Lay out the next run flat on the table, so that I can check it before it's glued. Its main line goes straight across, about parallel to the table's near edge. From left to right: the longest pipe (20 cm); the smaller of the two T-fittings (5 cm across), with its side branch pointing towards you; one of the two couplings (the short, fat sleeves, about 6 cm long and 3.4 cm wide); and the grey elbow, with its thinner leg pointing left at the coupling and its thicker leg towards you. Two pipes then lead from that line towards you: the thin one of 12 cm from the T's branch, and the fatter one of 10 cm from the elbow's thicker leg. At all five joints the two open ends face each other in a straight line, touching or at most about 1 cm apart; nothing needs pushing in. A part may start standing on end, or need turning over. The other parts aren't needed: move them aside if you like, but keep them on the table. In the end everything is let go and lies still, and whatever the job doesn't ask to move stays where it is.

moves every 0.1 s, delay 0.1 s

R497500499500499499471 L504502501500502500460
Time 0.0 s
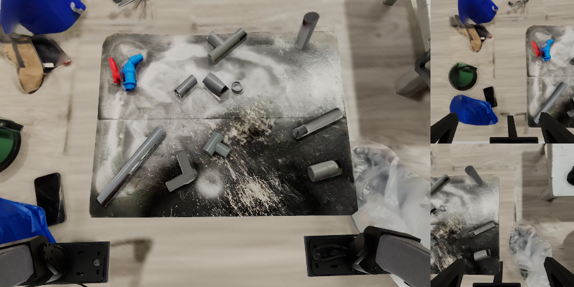C575 R587603307498590543600502500092 L410605304498588547600501501092

R494500499501498499471 L509503503500504501460
R481512504498494497485 L521511506499509503478
R468523509496490496500 L531516509500514504500
R451533515495487495500 L547525509501520504500
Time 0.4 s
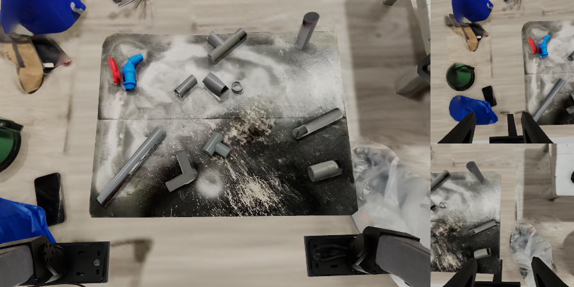C575 R583606307497592540600501505064 L414609304501590544600501495052

R445537520495487494500 L558528509503524504500
R440542525495488494500 L567532505504528503500
R440544528495489494500 L570533502504528502500
R438538531498489495500 L569537494504528501500
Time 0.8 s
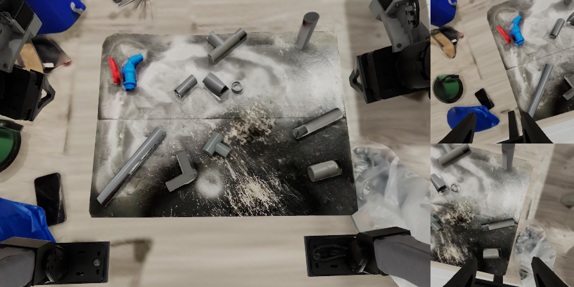C575 R563620311494596529596498527064 L435623303511593536594503466052

R435532534500489497500 L569538488504528501500
R430533531499485499500 L566540479504528501500
R426535528498482501500 L563539473504528500500
R425535528498482502500 L557540465504528500500
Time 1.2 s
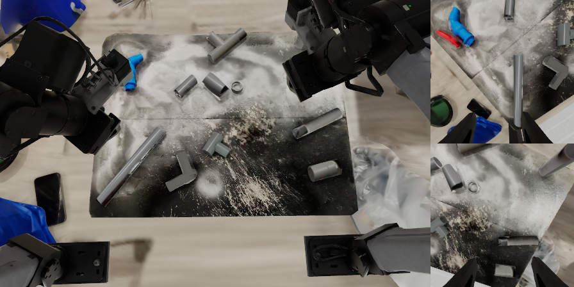C575 R541635317495598519590496544064 L457640295519595526576502436052

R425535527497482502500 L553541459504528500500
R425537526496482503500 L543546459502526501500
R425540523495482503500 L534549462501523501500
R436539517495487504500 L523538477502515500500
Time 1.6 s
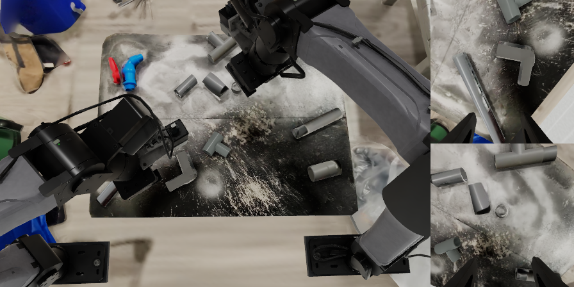C575 R519650325494599512581498559064 L472658278521596515551502414052

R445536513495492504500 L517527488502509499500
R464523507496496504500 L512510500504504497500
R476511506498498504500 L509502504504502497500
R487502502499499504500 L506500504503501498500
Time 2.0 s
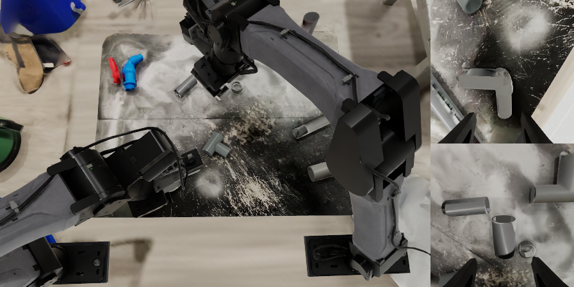C575 R505662330493600506575502566064 L476666272522597513542502409052

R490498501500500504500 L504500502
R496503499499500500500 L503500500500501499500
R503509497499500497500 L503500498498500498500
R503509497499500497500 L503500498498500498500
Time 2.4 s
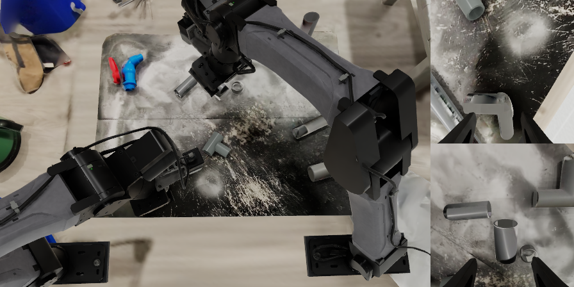C575 R504663330492599506575502566064 L476666273523596514542503409051

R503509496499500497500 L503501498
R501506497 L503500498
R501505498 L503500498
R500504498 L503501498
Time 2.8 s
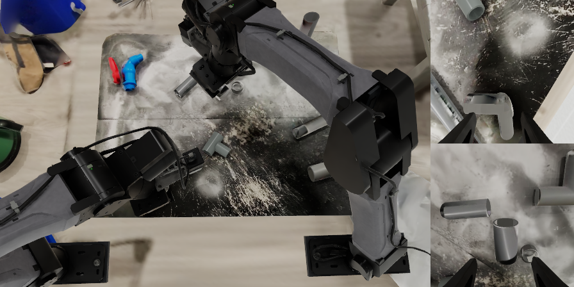C575 R504664330492600506575502566064 L477666273524596514542503409051

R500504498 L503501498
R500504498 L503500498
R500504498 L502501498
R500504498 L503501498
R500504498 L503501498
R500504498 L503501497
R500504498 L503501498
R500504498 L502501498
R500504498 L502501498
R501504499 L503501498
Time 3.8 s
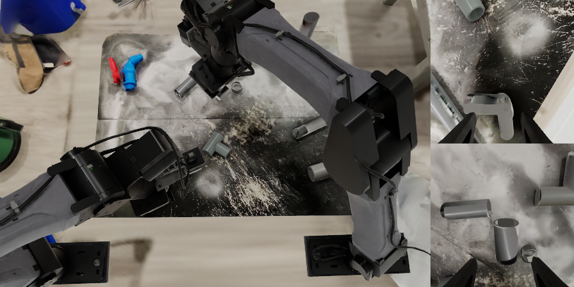C575 R504664329493600506575501566064 L477666273524596514542503409051

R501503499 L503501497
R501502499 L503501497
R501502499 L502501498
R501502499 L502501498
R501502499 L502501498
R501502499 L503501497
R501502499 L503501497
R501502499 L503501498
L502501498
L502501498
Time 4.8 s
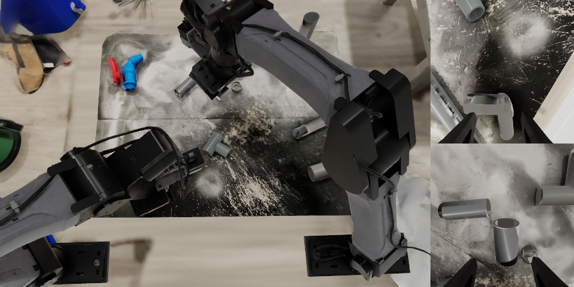C575 R504665329494600506575501566064 L477666273524596514542503409051

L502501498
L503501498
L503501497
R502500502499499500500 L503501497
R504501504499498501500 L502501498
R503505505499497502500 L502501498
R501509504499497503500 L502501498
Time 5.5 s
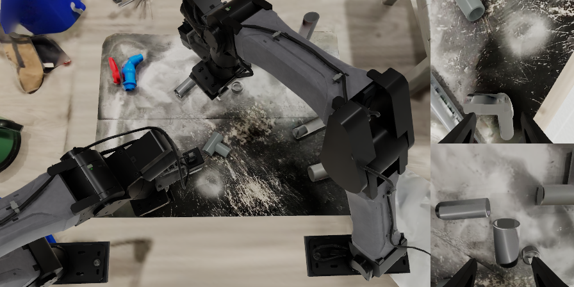C575 R504666329494600505575501566064 L477666273524596514542503409051

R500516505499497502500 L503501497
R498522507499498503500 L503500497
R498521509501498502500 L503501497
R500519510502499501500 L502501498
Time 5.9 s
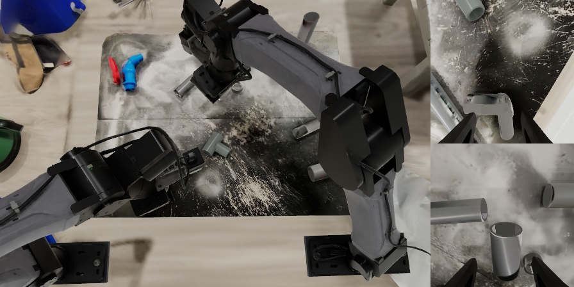C575 R505671329495600503574501567064 L477666273524596514542503409051

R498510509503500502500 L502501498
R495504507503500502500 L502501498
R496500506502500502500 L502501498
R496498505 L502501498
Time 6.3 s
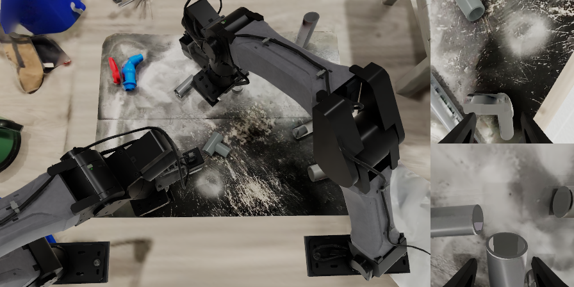C575 R505675329495600504574501567064 L477666273524596514542503409051

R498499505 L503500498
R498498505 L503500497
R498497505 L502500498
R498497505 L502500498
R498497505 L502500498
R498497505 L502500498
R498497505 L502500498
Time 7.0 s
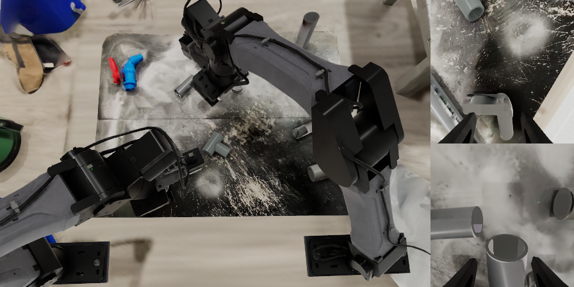C575 R504676330495600504574501567064 L477666273524596514542502409051

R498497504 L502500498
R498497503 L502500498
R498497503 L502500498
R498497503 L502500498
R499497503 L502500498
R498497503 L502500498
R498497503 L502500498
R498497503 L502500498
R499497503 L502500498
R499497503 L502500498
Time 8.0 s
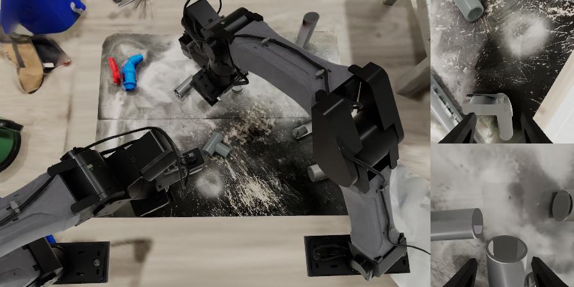C575 R504676330495600504574501567064 L477666273524596513542502409051

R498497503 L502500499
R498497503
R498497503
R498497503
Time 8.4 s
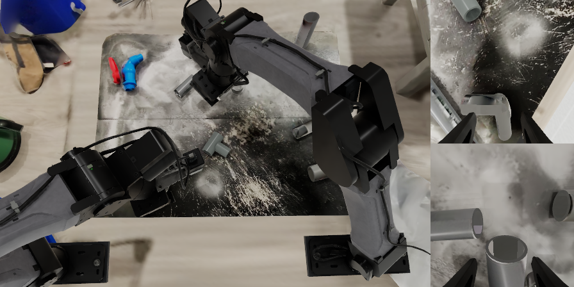C575 R504676330495600504574501567064 L477666272525596513542501409051

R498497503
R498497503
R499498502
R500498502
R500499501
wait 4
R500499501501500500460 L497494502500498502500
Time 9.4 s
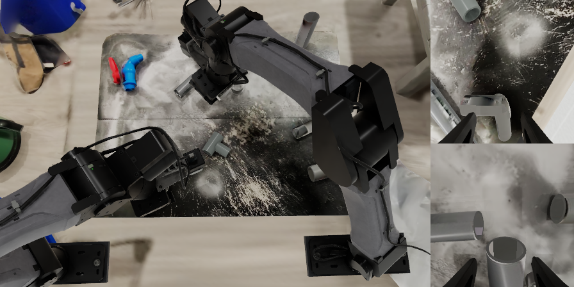C575 R504675330494600505574501567064 L477666272525596512542501409051

R500499501501500500460 L494488504501495504500
R500499501501500500460 L486484498499495510500
R500499501500500500467 L478481492496495515500
R500499500500500500467 L463498483492494523500
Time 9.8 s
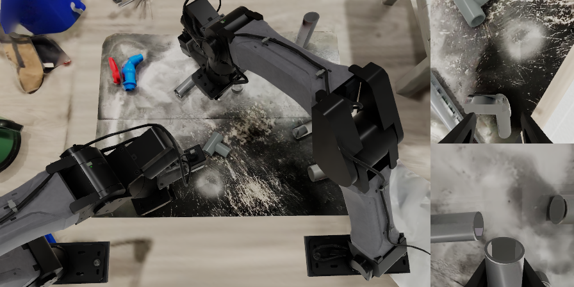C575 R504675331494600505574501567034 L478663273524596513544501410051

R500500499500500500467 L451516476489494528500
R500486499501498501490 L458530480491495524500
R499472499502495502490 L469535488496496517500
R503468485501483502490 L479534493499498512500
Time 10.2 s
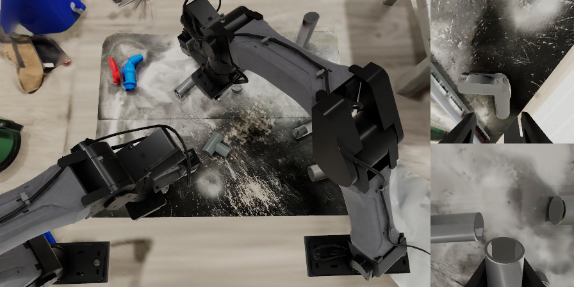C575 R503675331494600506574501567034 L470667269507600505548501413051

R509466471499472502490 L488529499501499507500
R517465453500455501490 L497519502501501502500
R522463443502442502490 L499512501500502499500
R525474438503440502490 L498506500
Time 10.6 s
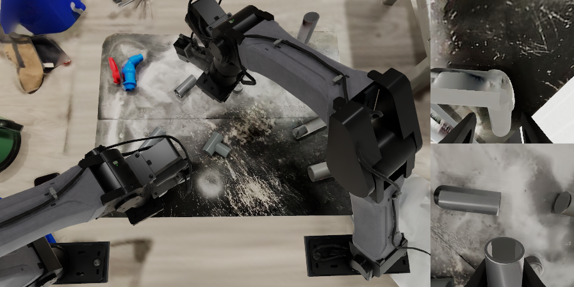C575 R506669326492600505554500584034 L467676267501600502549501413051

R524486438503442504490 L496504499
R517502450501457504490 L495502498
R510511464500471505490 L494502497499502502500
R501519479499483505490 L493502497499501503500
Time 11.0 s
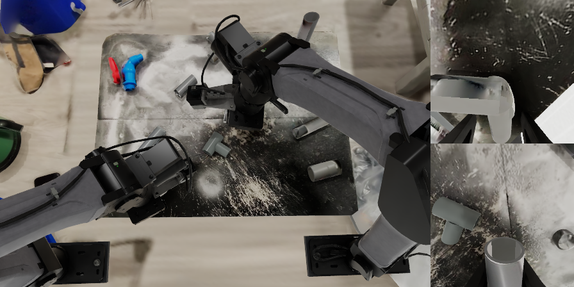C575 R515667309492600500509501600034 L468677267503600503549501413051

R498523485498490504490 L493502497498501503500
R496514491498496504490 L493502497498501503500
R495509492497500503490 L493502497499501503500
R497507491496500503490 L494501497
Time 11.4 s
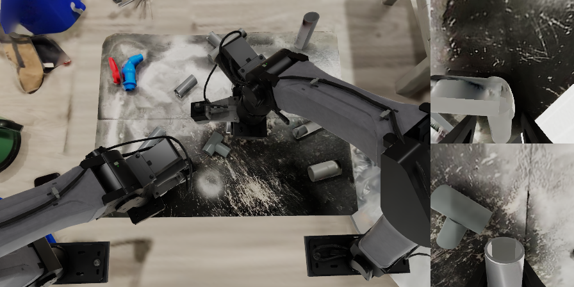C575 R516672307490600499500501600034 L468677267502600503549501413051

R499506489496500502490 L494501497
R502505491497500500490 L494501497
R506506492499500498490 L494501498
R506506492498500498490 L493501498
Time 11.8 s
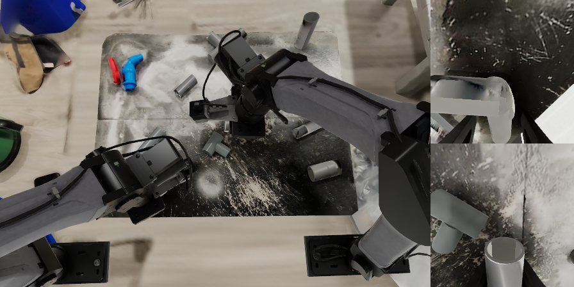C575 R515673307489599500500500600034 L468677267502600503549501413051

R506506491498500497490 L493501498
R506505491498500498490 L494501497
R506505491498500498490 L494501497
R505505491498500498490 L494501497
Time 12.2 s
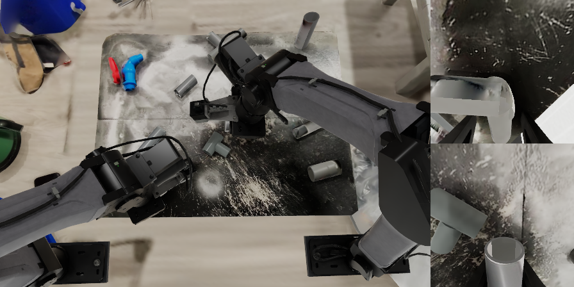C575 R516673308490599501500499600034 L467677267502600503549501413051

R505505491498500498490 L493501498
R505505491497500498490 L493501498
R505505491497500498490 L494501498
R505505490497500498490 L495501498
R505504490497500498490 L495501498
R505504491497500498490 L495501498
R505504490497500498490 L495501498
R505504491 L494501498
R504504491 L495501498
R504504491 L495501498
R504504491 L495501499
R504504491 L495501499
R504504491 L495501499
R504504491 L495501498
R504504492 L495501498
R503502493 L495501498
R502501495 L495500499
R502501495 L496500499
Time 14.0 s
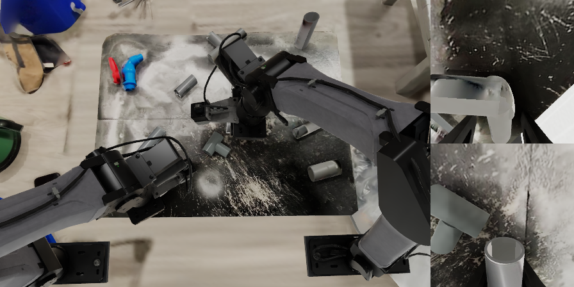C575 R516674307491600500500500600034 L467677267502600502549501413051

R502501495 L496500499
R502501495 L496500499
R502501495 L496500499
R501501495 L496500498
R501500496 L496500498
R501499498 L496500498
R501499498 L496500499
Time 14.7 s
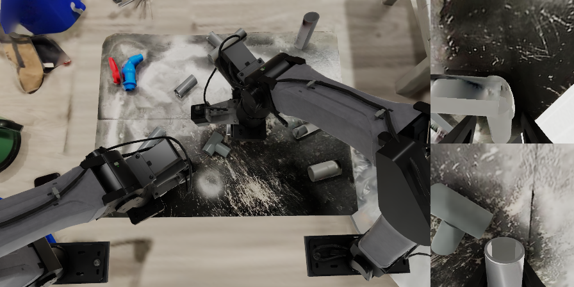C575 R516674306491600499500501600034 L467677267502600502549501413051

R501499499 L496500499
R501499499 L497500498
R501499499 L497500498
R501499499 L497500498
R501499498 L496500499
R501499498 L496500499
R501499499 L497500498
R501501498 L497500498
R501503497 L497500498
R502503497499500499490 L497500499
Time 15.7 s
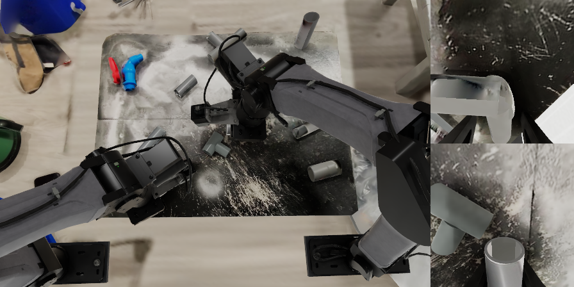C575 R517675306491600499500501600034 L467677267502600502548501412051

R501503498 L497500499
R499502500499500500533 L497500499
R499502500499500500533 L497500499
R499502500499500500528 L497500499
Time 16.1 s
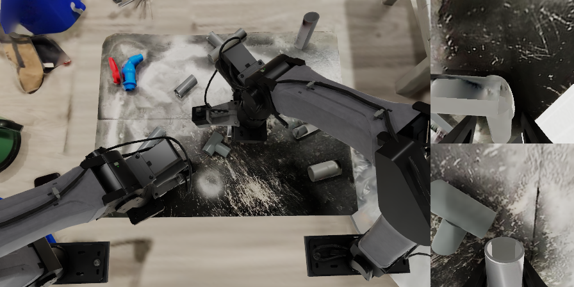C575 R517675305492600498501502600050 L467677267502600502548501412051

L497500499
L497500499
L497500499
L497500498
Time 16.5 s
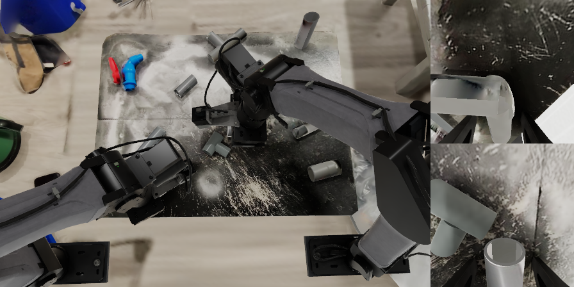C575 R517676305492600498501502600065 L467677267502600502548501412051

L497500498
L498500499
R498486503502500502500 L498499499499500500460
R496473506504500503500 L499499500500500500460
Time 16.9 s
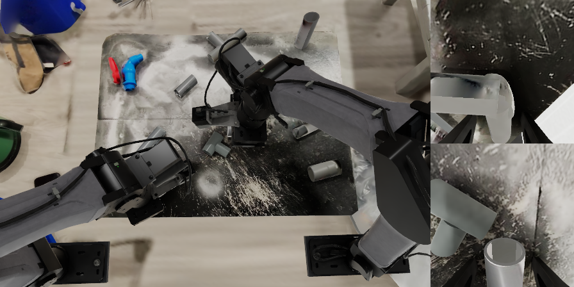C575 R517676305492600498501502600065 L467677267501600502548501412042

R498463506503499504500 L499499500500500500467
R501454506503498504500 L499499500500500500479
R496445506504497509500 L499499500500500500479
R489438506505496515500 L499499500500500500479
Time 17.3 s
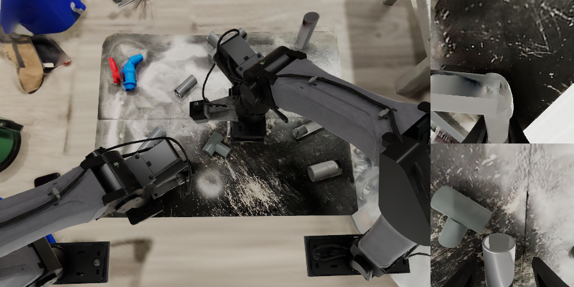C575 R516670307491600499500501600065 L467678267501600502548501412022

R474442520511493526500 L502489502501500498490
R463449532517491534500 L505478505502500496490
R452451544525486542500 L507462510503504490490
R443448554533483548500 L512447517504507483490
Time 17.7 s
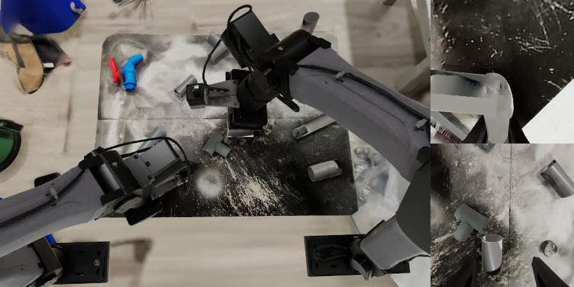C575 R510658311472596504497495600065 L466676267501600502547501412022

R445438551541479550489 L518432529506512472490
R448425548547477551489 L522423533506518464490
R458411538553475550493 L528427541508522457490
R467399529558473549500 L535433544510526453490
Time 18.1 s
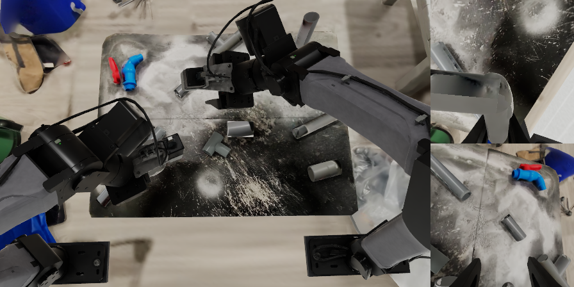C575 R497653323435574518490468594055 L468658277525596507543496410022

R481392513563472546500 L540434544514528449490
R491389500566471543500 L545429545518529445490
R503393481570471538500 L548422548523526443490
R512397467573472534500 L547417549526523441490
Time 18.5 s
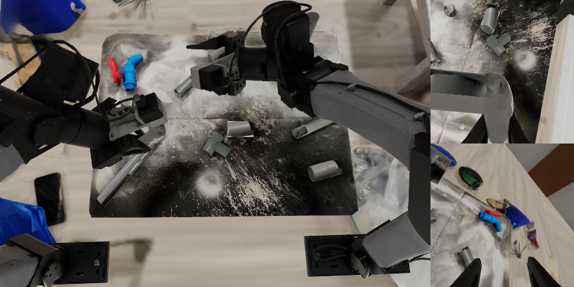C575 R491637328409533523492429570054 L473645290563578505524486404022

R519411457570476528500 L541426541521517446490
R523423453566479524500 L534436533515512452490
R521439460553485518500 L525449521511510464490
R517452468541490513500 L517461511508508475490
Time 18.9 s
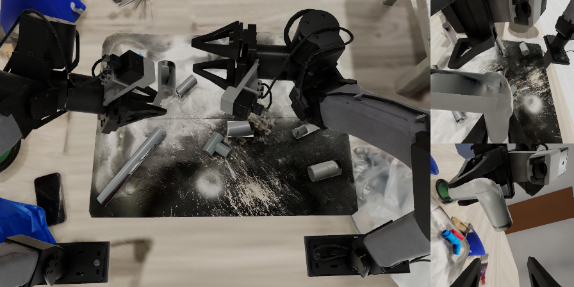C575 R494621320400500509502403526054 L482631302590542506511492401022

R513462478529495509500 L511469507506507483490
R511470485521498507500 L508476504505505488490
R506482494512501505500 L505482503506505491490
R502492500505503504500 L504485502507505493490
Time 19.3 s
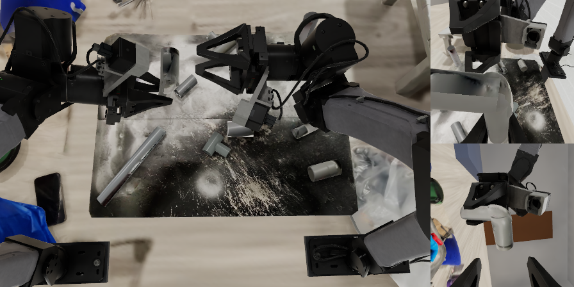C575 R496615315400492501508401507054 L485625304595531505507493400022

R502493501504504504500 L504487502507505494490
R503494501503503503500 L504488502506504494490
R504494502503504503500 L504488502506504494490
R504494501503504503500 L504488502506504494490
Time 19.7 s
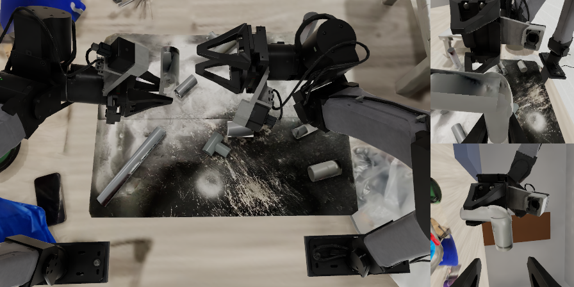C575 R496615315400491500509401506054 L485625304595530504506494400022

R504494501503504503500 L504488502506504494490
R504494502503504503500 L504488501505504494490
R504493502504504503500 L503488501505504494490
R504493502504504503500 L503489501505504495490
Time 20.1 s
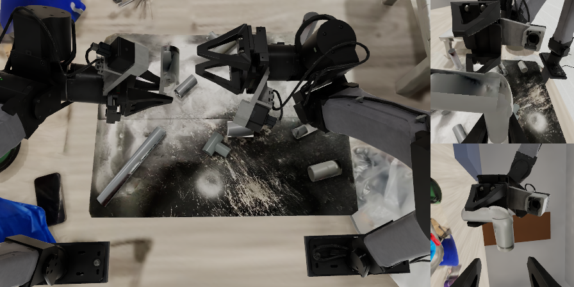C575 R496615315400491500509401506054 L485624304595529504506495400022

R504493502504504503500 L503489501505504495490
R504494502504504503500 L503489501505504495490
R504493502504504503500 L503489501505504495490
R503494502503503502500 L503489501504504495490
R503494502503503502500 L503489502504503495490
R503494502502503502500 L503489502504503495490
